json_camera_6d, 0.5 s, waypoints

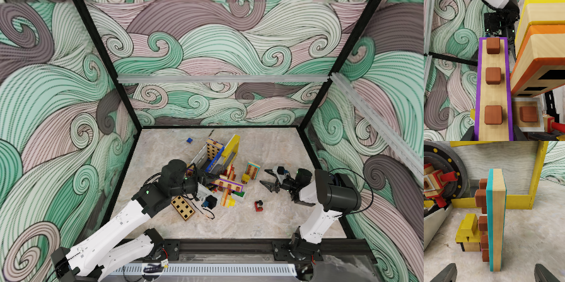R 279 188 900, -85 -26 47, 51 -67 55, 70. L 15 153 644, 86 -1 50, -18 93 33, 31. Camera 876, -1 -65 -76
{"right": {"position": [0.279, 0.188, 0.900], "rotation": [-0.167, -0.697, -0.697, 0.508, -0.667, 0.545], "gripper": 0.070}, "left": {"position": [0.015, 0.153, 0.644], "rotation": [0.471, 0.376, -0.798, -0.183, 0.927, 0.329], "gripper": 0.031}}

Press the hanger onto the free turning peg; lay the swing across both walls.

{"right": {"position": [0.278, 0.192, 0.901], "rotation": [-0.165, -0.705, -0.690, 0.506, -0.661, 0.554], "gripper": 0.070}, "left": {"position": [0.015, 0.153, 0.644], "rotation": [0.471, 0.376, -0.798, -0.183, 0.927, 0.328], "gripper": 0.000}}
